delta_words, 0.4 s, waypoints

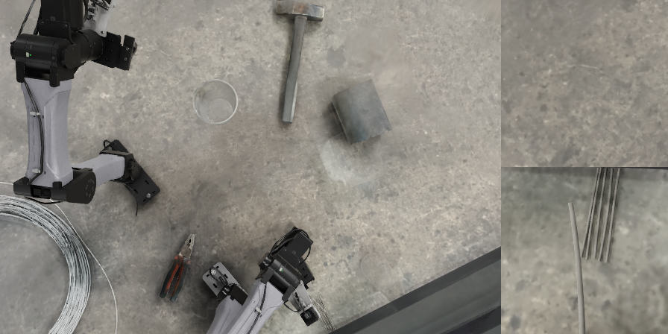R 132 1006 -262, 46 76 -46, -81 14 -57, 2. L -299 822 314, 15 89 43, 94 0 -33, 92. Camera 1134, 0 100 5, 100 0 0

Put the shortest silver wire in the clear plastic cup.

R left 72 up 52 away 87 tipaway 5 ccw 25 tipleft 9 close 2 L right 0
